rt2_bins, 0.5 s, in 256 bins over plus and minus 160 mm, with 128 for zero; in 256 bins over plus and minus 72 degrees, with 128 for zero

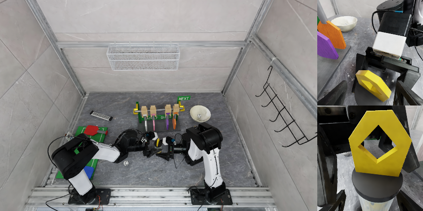R 246 -42 39, 9 98 -17, 100 -9 -2, 79. L 251 -35 91, 27 -90 -35, -96 -29 0, 75. Camera -128 -44 890, 64 0 -77, 0 -100 0

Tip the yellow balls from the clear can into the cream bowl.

0 128 128 127 128 129 128 38 128 128 128 128 128 128 49
